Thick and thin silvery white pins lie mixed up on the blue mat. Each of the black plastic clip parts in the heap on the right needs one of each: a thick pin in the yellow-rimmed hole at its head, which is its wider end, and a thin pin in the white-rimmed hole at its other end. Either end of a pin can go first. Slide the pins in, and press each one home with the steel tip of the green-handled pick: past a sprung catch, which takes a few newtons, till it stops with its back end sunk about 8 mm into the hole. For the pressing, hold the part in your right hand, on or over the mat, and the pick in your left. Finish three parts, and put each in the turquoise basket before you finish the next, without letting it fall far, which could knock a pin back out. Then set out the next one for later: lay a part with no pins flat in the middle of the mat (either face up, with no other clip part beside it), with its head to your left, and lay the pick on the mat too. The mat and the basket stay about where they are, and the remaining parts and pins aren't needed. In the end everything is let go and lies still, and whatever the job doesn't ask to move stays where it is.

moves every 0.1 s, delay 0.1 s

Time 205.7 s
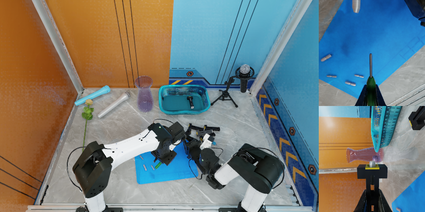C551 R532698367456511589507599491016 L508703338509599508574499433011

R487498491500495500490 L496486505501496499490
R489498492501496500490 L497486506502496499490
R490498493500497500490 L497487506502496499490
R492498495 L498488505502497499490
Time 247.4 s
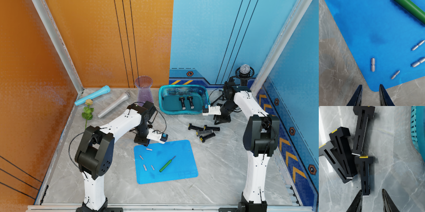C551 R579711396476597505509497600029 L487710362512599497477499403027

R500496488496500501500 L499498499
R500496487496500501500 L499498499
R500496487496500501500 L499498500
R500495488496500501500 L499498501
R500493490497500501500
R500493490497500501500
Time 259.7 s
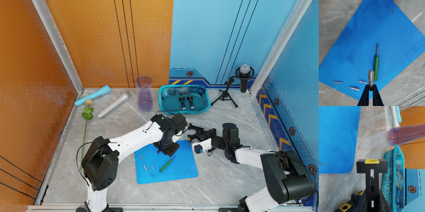C551 R548707372433545559485414549016 L512700346510599507574497433007

R469465499536489512490 L502493507505499498494
R469463496534489512490 L502493507505499498494
R470460495531490511490 L502493507505499498494
R475459496526492510490 L502493507505499498494
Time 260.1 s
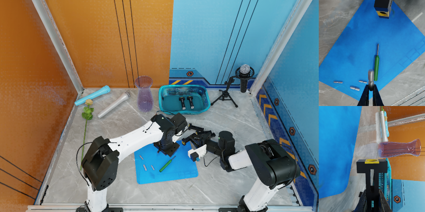C551 R540708369424527559487405528016 L512700346510599507575497433007

R479462496520493509490 L502493507505499498494
R483468496515495507490 L502493507505499498494
R484474494510495505490 L502493506504499498494
R486479494507496504490 L502494504503499498494
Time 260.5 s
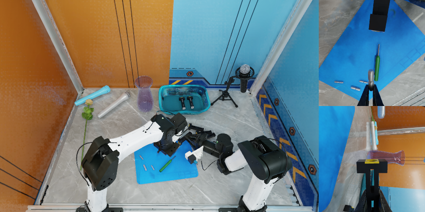C551 R534703368419516556490401513016 L511700346509599508575498434007

R487482495506497504490 L502494503503499498494
R488482495506497504490 L502494503
R488482495506497504490 L501494502
R489483496506498504490 L501494502
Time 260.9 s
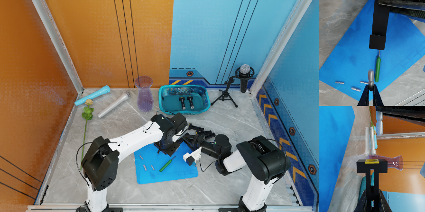C551 R531702365417515553490401512016 L512700347509599509575499434007

R492483498505498504490 L501494501
R494483500505499504490 L501494501
R496484501505500504490 L501494501
R496484501505500504490 L501494501
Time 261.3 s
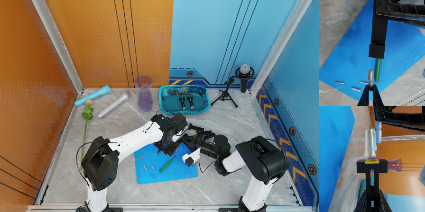C551 R530702364415514552490401511016 L512700347509599509575499434007

R497484501505500504490 L501494501
R496484501505500504490 L501494501
R496485501505500504490 L501495501
R496485501504500504490 L500498500
R497485501504500504490
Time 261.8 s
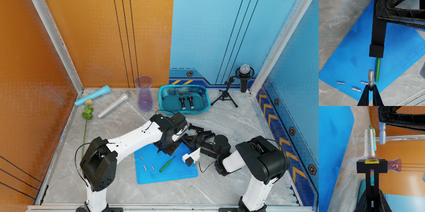C551 R530702364415514552491401511016 L512698347511599511575499434007

R496485501504500503490
R496485501504500503490
R496485501504500503490
R497485501505500503490
R497484501505500504490
R497485501505500504490
R497485501504500503490
R497486501504500503490
R497487501504500503490
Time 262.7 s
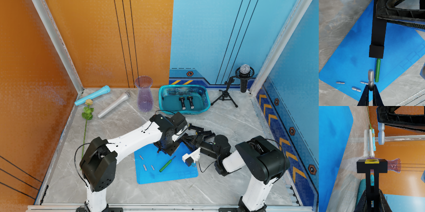C551 R530701364415513552491401510016 L512698347511599511575499434007

R497487501504500503490
R497487501504500503490
R497487501504500503490
R497487501504500503490
R498488502503500503490
R499490502503501502490
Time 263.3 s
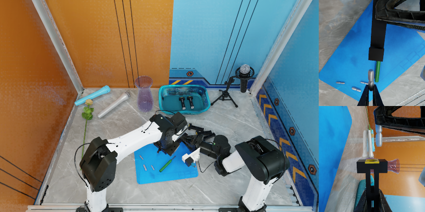C551 R529700364415512551492401509016 L512698347511599511575499434007

R500493502
R500493502
R500494502
R501495502
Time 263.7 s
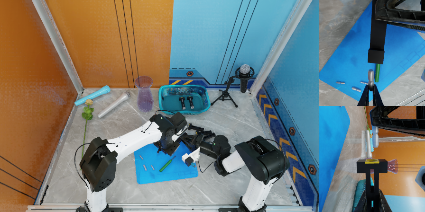C551 R529699364415510551493401508016 L512698347511599511575499434007

R501495502
R498495501501500501490 L502499498500501500494
R496495499 L503499496
R496495499 L503499497
R495495498501499500490 L502499498
R496495498
R496495499501499500490
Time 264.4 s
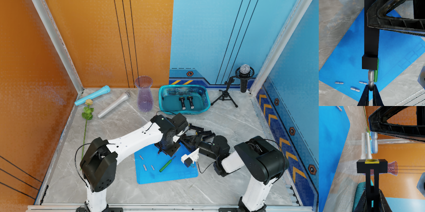C551 R527699363414510549493401508016 L513698346511599511575499433007

R498496500
R500498502
R500498502
R500498502
R500498502
R500498502
R500498502
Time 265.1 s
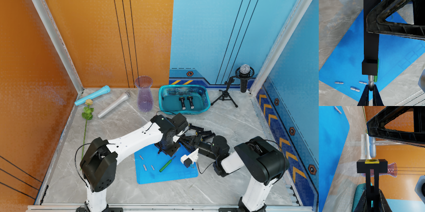C551 R526699362413510549493401508016 L513698346511599511575499434007

R500497502
R500497502
R500497502
R500497502
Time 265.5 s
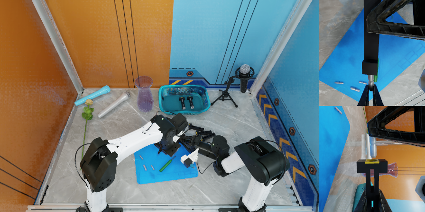C551 R526699362413510548493401508016 L513698346511599511575499434007

R500497502
R500497503
R500497502
R500497502
R500497502
R500497502
R500497502
R500497502
R500497502
R500497502
R501498502
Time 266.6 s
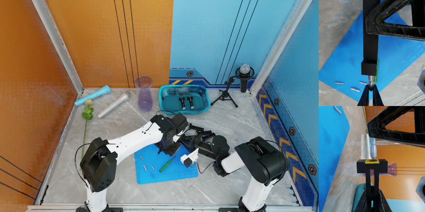C551 R526698362413510549493401508016 L513698347511599511575499434007

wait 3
R500500500 L499500501
hold
R497500498
R495500497501499500490
R493500494501498500490
R492500493501497500490
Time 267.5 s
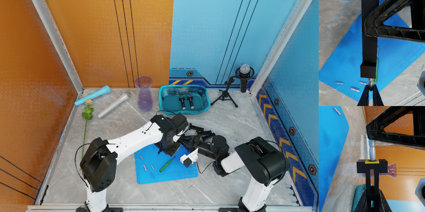C551 R525698362413510548493401508016 L513698347511599511575499434007

R492500493
R492500493501498500490
R491500492501497500490
R492500493
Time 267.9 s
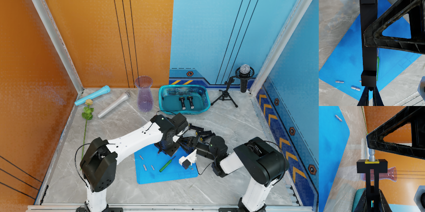C551 R523698360411510545493401507016 L512698346510599511575500434007

R493500493501497500490 L504499504501501498494
R494501492500496500490 L507498506502500497494
R496501493500497500490 L508497507503500497494
R495501492500496500490 L510496509504500495494
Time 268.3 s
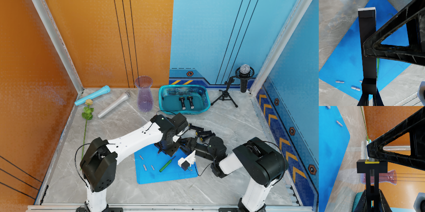C551 R521698358410510543493401507016 L512698346510599511575500434007

R494501489500494500490 L513495512505500494494
R493501488500494500490 L514495513505500494494
R492502486500493500490 L516493516507500493494
R491502483499491500490 L519492518508500491494
R491502483499491500490 L519492519508500491494
R489502480499490500490 L522490521509500490494
R489502478499489500490 L524489524510500489494
R488502477499488500490 L525488525511500488494
R487503475499487500490 L527487527512500488494
R486503473499486501490 L529486529513500487494
R485503471499485501490 L530485531514500486494
R485503471498485501490 L530485531514500486494
R486503472499485501490 L530485531514500486494
R486503472499485501490 L530485531514500486494
R485503472499485501490 L530485531514500486494
R485503472499485501490 L530485531514500486494
R485503472499485501490 L530485531514500486494
R486503472499485501490 L530485531514500486494
R486503472499485501490 L530485531514500486494
R490502480499489500490 L523489523510500489494
R494502488500493500490 L516493515506500493494
R498501495500498500490 L508497507503500496494
R502501503501502500490 L501501499499501500494
R503501503 L502501499499501500516
R503501503 L502501500499501499516
R511501510500504500490 L502501500500501499513
R518501516500507500490 L501502499
R529501525500511500490 L497501496
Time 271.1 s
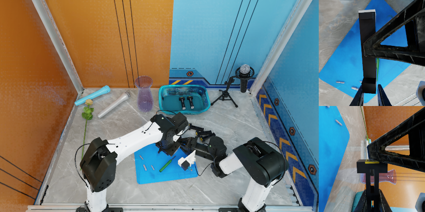C551 R522698359411509544493400507016 L513697347511599512575500434021

R535501528500513500490 L494500493
R531502524500511500490 L493499492
R532502523500511500490 L491501491498497500500
R534502523500511500490 L489504490498494500500
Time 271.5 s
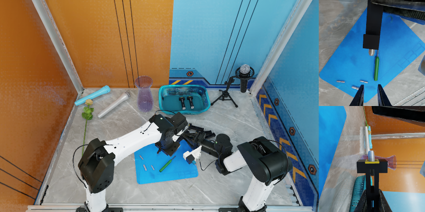C551 R532698367417509555494400508016 L512696346512598513575499434021

R531502520500510500490 L489507490498493501500
R520502513483508513490 L490510490498486500500
R508503505465506527490 L491511492498480498500
R502503501451506539490 L490514492498475497500
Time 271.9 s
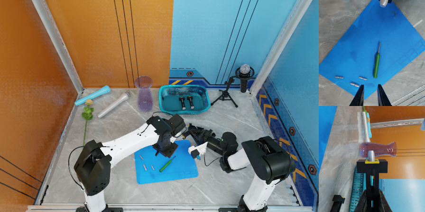C551 R540697373423509563500401514016 L510697344511599512580498440021

R502503501443507545490 L490514492499473497500
R502503501439507548490 L491513493499471497500
R502503501437507550490 L491513493500471497500
R502503501436508551490 L490514494500470497500
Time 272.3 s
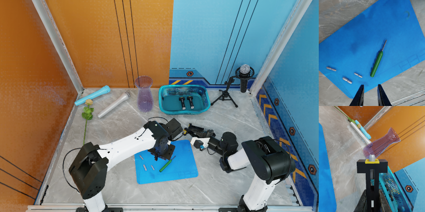C551 R540697372423510563538428558016 L507700342511598513592495461021

R502503501435508551490 L489514494500470497500
R502503501435508551490 L489514495500470497500
R502503501435508551490 L490514495500470497500
R502502501436508551490 L489514494500470497500
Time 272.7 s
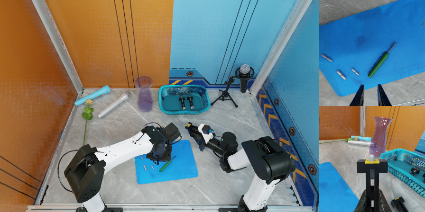C551 R540697372422511562562496578016 L504703340511598515599491488021

R502502501436508551490 L489514494499470497500
R502502501436508551490 L488514493499470498500
R502502501436508551490 L488515494500469498500
R502502501436508551490 L487516493500470498500
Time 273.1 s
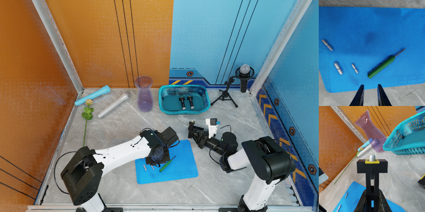C551 R540697373422511561551567553016 L502706339510598517598487515021

R502502501437508551490 L487516493500470498500
R502502501454506537490 L487518494499472500500
R502501501472504523490 L488520494498476502500
R502501501486502512490 L489517495498482503500
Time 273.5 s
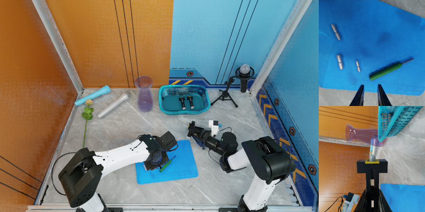C551 R541697373421511561516599504016 L500710337508598519590484540021

R502502501493501506490 L488520494497489505500
R502502501497501503490 L488522494497494507500
R502502501 L488524493496497509500
R502502501 L488524493496498509500
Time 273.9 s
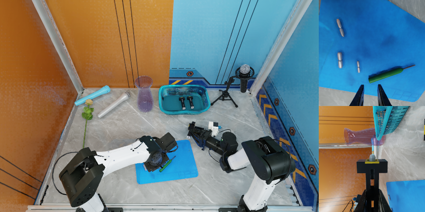C551 R541697373421510561509599495016 L499712337507598519585484550021

R502502501 L488522493496498509500
R502502501 L488521493496499508500
R502501501 L487522493496499509500
R502501501 L488519493496499508500
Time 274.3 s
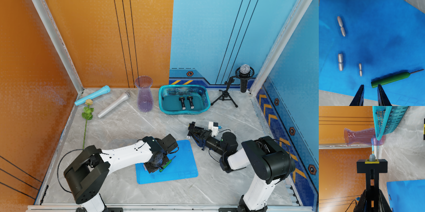C551 R541697373421510561509599494016 L499715337504598517585487551021

L488517493497499507500
L488514494497499506500
L489512494498499506500
L489512494498499506500
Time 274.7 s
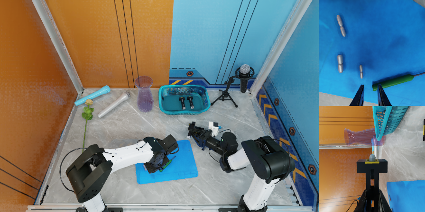C551 R541697373421510561509599495016 L499717337503599516585489551021

L488512494498499506500
L488512494498499506500
L488512494498499506500
L488512494497499506500
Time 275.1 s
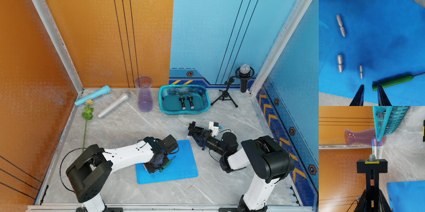C551 R541697373422510561509600495016 L499717337503599516585489551021

L488512494497499506500
L490511494498499506500
L491509495498500505500
L490509495498500505500
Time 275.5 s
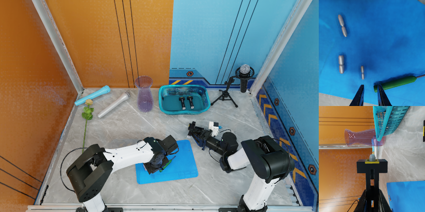C551 R541697373422510561508600495016 L498717336502599516585490552021

L491509495498500505500
L491509495498500505500
L491509495498500505500
L491509495498500505500
L491509495498500505500
L491509495498500505500
L491509495498500505500
L493507495498500504500
L495504497
L497501498
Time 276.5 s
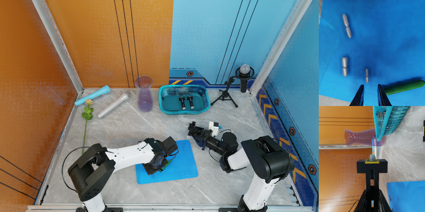C551 R541697373422510561508600495016 L497719336499599515585493552021

L497501498
L497501498
L497501498
L498500498
L498500498
L497502498
L497504498498500502500
L497506497498500503500
L497507498498500503500
L497507498498500503500
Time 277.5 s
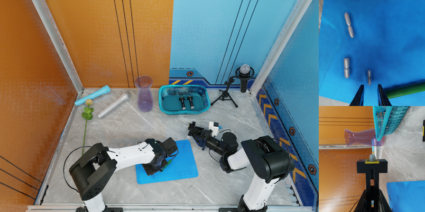C551 R541697373422510561509600495016 L496721335497599513585496552021

L497506498498500503500
L497506498498500503500
L497506498498500503500
L497506498498500503500
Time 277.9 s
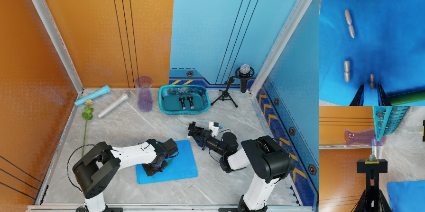C551 R541697373422510561509600495016 L495723335494599512586499552021

L497507497498500503500
L500500500500500500500
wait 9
R499500500500504500490 L500500500500500500478
R498500499500508500490 L500500500500500500478
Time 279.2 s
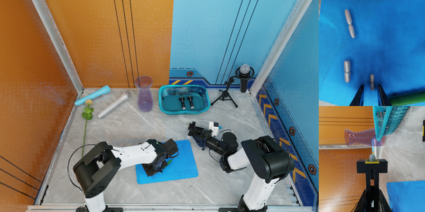C551 R541697373422510561509599495016 L495723335494599512586499552015

R497499499500514500490 L500500499500500500493
R496495500501519500490
R497490502503523501490
R501485505504526502490
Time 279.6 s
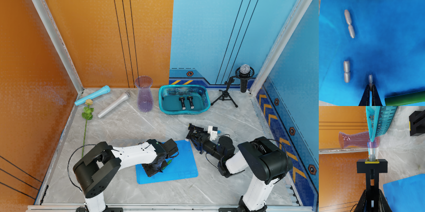C551 R539701371428515568511599490016 L495724335494599512586499552004

R504484507505528503490 L500493500
R507484508505530503490 L500486500
R508484507504530504490 L500479500500508500497
R509485506504531504490 L500473500500516500497
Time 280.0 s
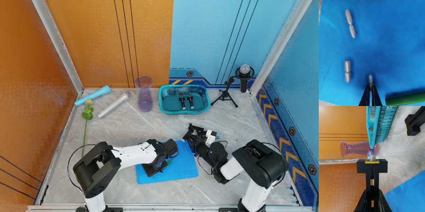C551 R536701370443515581511599490016 L495723334493599511586500551004

R511486507503524504490 L504468503501523498497
R511486508503517504490 L506467504502526498497
R510486509503512504490 L508469506501528498497
R506486507503508504490 L510472506501529499497
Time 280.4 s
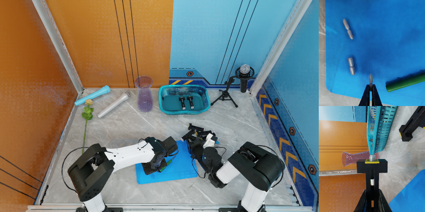C551 R537701369459515590510599489016 L495717334495599512594501535004

R502486506503505504490 L512474509501530499497
R500486505503504505490 L515475510501530498497
R499486504503503505490 L516475511501530497497
R499486504503502505490 L517476512500530497497
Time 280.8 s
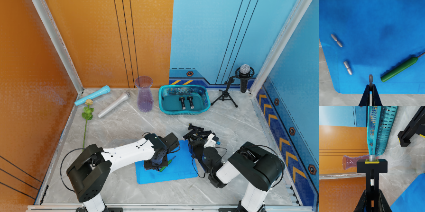C551 R539701370462514591510599489016 L498712336498599514600501508004

R499486504503502504490 L517478512500529498497
R498487504503502504490 L517480512500530498497
R498487503503502504490 L517482511500530499497
R498486503503502504490 L516483511499530499497
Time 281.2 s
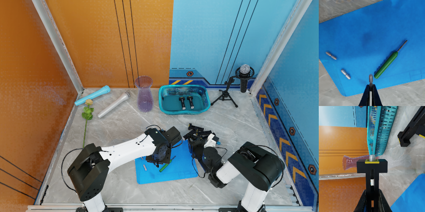C551 R539701370462514591510599489016 L502706340503599515598500481004

R498487504503502504490 L517482512500530499497
R498487504503502504490 L517482512500529498497
R488487497503499504490 L517482512500530498497
R480486492503496504490 L517483511499529498497
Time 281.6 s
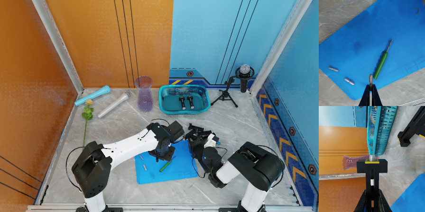C551 R539701370462514591510599489016 L507702343506599514589501455004

R481486493503496504490 L514486509499522498497
R481486492503496505490 L512490507499515498497
R483486493503497505490 L510492506499510498497
R482486492503496505490 L510493507500507497497
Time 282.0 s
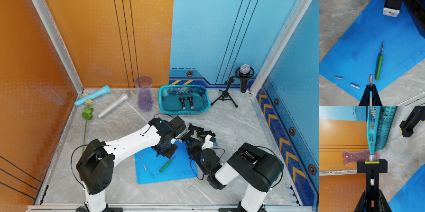C551 R534701367457514589511599489016 L509700345508599513579502439004

R484487493503497505490 L511493508500505497497
R487487495502498504490 L510492508500503496497
R487487495502498504490 L510492508500503496497
R488488496502498504490 L510492507500502496497
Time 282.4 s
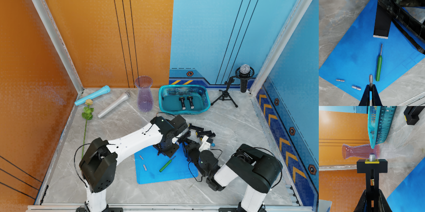C551 R530700364453514587511599490016 L511700346507599512577502436004

R488488496502498504490 L510492507500502496497
R488488496502498504490 L510493507500502496497
R490488497502499504490 L509493506500502496497
R492488499502500504490 L508493505500502496497
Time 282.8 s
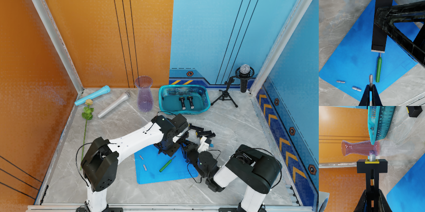C551 R528700363451514586511599491016 L511700347508599512576502435004

R494488501502501504490 L507493505500502496497
R495488501502501504490 L507493505500501496497
R495488502502501504490 L507493505500501496497
R495488502502501504490 L507493505500501496497
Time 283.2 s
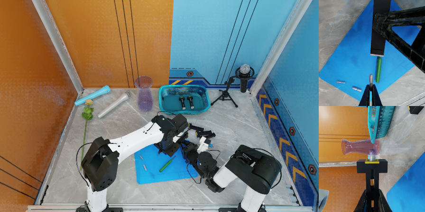C551 R527700362450514586511599491016 L512700347508599512575502434004

R495488502502501504490 L507493505500501496497
R495488502502501504490 L507493505500501496497
R495488502502501504490 L508493505500501496497
R497489501501501504490 L508493505500501496497
R499492501501501503490 L506494504501501497497
R500495500 L505496503
